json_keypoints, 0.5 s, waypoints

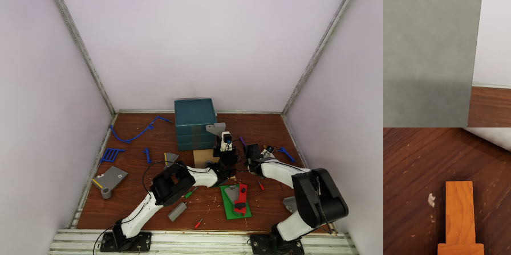R 340 -302 35, 46 -39 -79, -67 -74 -3, 57. L 428 -101 159, 99 11 2, 11 -99 2, 22. Camera -110 35 874, 64 1 -77, 2 -100 0
{"right": {"points": [284.5, -254.6, 129.7, 366.3, -273.4, 35.6, 314.1, -330.6, 33.5]}, "left": {"points": [308.5, -113.9, 156.6, 430.1, -121.7, 159.0, 425.4, -79.5, 158.3]}}

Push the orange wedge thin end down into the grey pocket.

{"right": {"points": [290.5, -261.6, 113.0, 367.9, -279.7, 15.4, 317.0, -336.5, 15.4]}, "left": {"points": [307.8, -113.1, 153.5, 428.2, -111.3, 154.9, 426.3, -91.4, 154.7]}}
